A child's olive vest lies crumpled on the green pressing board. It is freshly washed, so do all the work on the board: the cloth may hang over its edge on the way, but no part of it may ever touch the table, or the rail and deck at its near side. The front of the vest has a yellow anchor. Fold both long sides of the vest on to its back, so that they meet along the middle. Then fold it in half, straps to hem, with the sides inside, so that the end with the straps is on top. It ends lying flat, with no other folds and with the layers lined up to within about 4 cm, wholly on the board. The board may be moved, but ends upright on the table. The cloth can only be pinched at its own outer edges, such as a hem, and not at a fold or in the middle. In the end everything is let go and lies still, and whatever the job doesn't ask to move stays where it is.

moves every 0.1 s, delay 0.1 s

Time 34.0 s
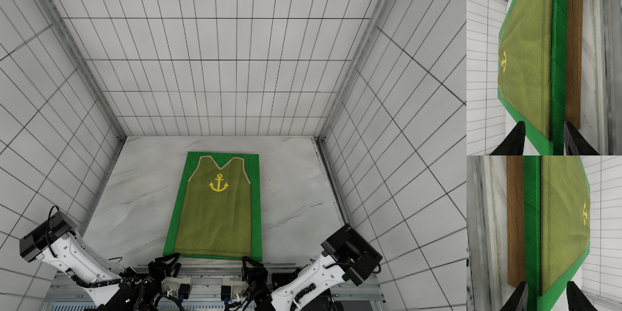C551 R506692286460548578501415553039 L451692288550550571496583444040

R513480523496503500500 L486479526497495500500
R512480546494504500500 L487479548494495499500
R508487534497500498500 L492487534499501503500
R501492528498495496500 L500494527502507508500
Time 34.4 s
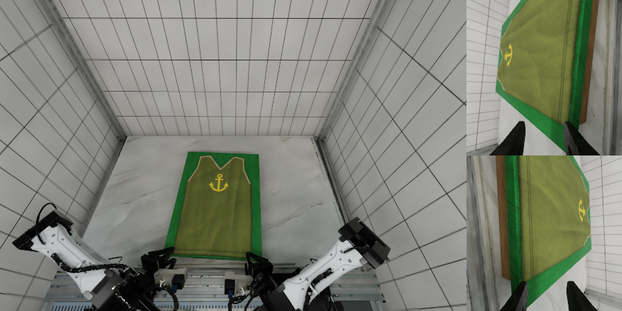C551 R509685293461552576509420560039 L447684297547552571509577437040

R496494528498493495500 L507497526502510511500
R496493538496495496500 L508492535498508507500
R492492525497493499500 L514490520498512503500
R487494523497490498500 L522493518498517504500
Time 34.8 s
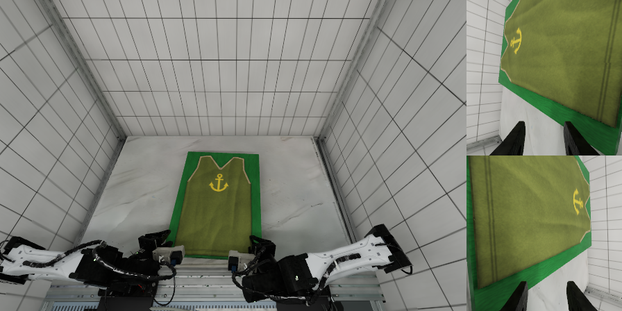C551 R512682305464557574510423563039 L442681309540556573510576436040

R485498525495488498500 L526492521496518502500
R488495536493491501500 L522487534495513498500
R485493523495489503500 L526485522498515496500
R479493522495486505500 L531483523499517493500
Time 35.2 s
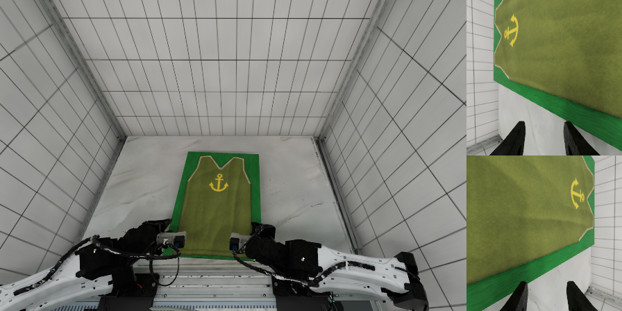C551 R514682316468563570508428569039 L441683319535565568504571430040

R477493526495486506500 L531483528499516491500
R481491540494491507500 L524483542498511491500
R479486529498490508500 L524482532501511491500
R476483530499489510500 L526481532502512491500
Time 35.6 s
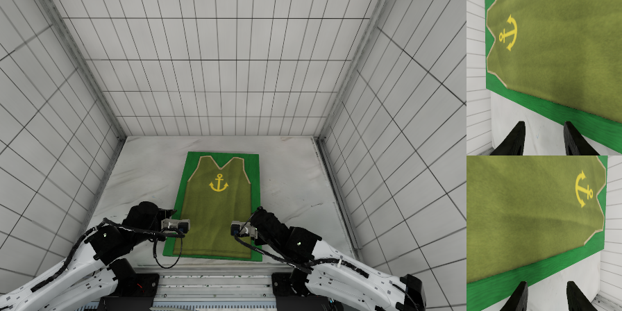C551 R514684327468572562505436577039 L444684330538572558501563422040

R478485534499490510500 L524481535502511491500
R482483545498492510500 L522481546502508491500
R483483535501493509500 L519483537503507492500
R482485534501492509500 L519486535503507492500
